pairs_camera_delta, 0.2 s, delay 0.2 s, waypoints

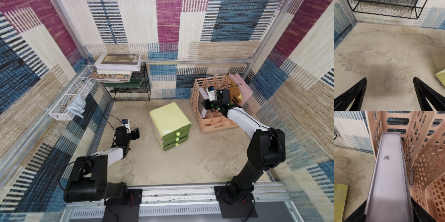R 283 -64 839, -22 -22 95, 96 -20 17, 46. L -258 136 836, -4 -32 95, 99 -11 0, 94. Camera 805, -1 -63 -78

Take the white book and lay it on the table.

R: position x=+4 y=-36 z=-82 rotation rx=+2.6 ry=-1.4 rz=-0.5 grip=-7 | L: position x=+10 y=-18 z=-22 rotation rx=+1.9 ry=+4.7 rz=-6.0
